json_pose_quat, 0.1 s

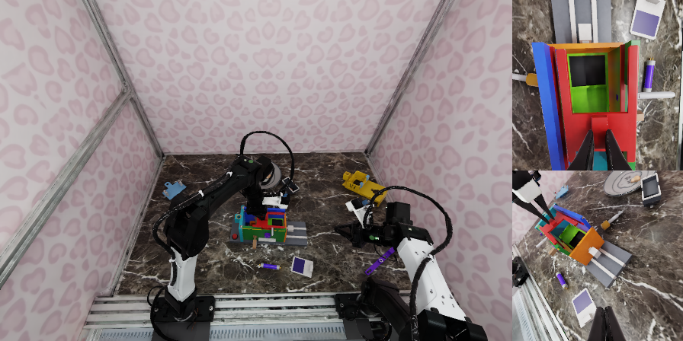R 205 -223 162, 43 72 -55, 57 -68 -46, 0. L 270 38 146, -18 -24 -95, -98 8 17, 13. Camera -140 64 874, 66 -1 -75, -2 -100 0
{"right": {"position": [0.205, -0.223, 0.162], "rotation": [0.343, -0.856, -0.200, -0.330], "gripper": 0.000}, "left": {"position": [0.270, 0.038, 0.146], "rotation": [0.151, 0.679, -0.718, 0.026], "gripper": 0.013}}

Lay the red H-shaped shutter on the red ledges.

{"left": {"position": [0.273, 0.040, 0.145], "rotation": [0.150, 0.681, -0.716, 0.029], "gripper": 0.000}}
